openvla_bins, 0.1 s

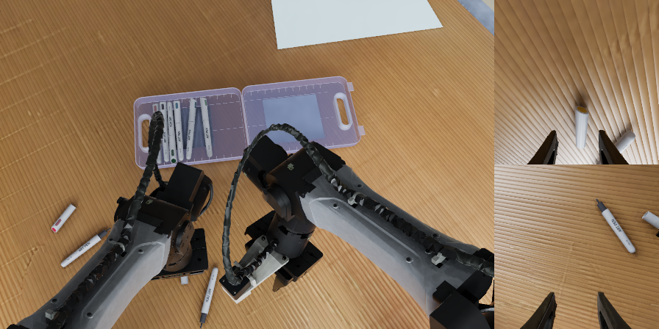R 32 171 703, -24 70 67, -69 -61 39, 41. L -113 168 765, -2 40 92, 99 -13 8, 41. Camera 798, 0 -39 -92

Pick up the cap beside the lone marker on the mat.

128 128 128 128 128 128 116 128 129 130 128 128 128 114
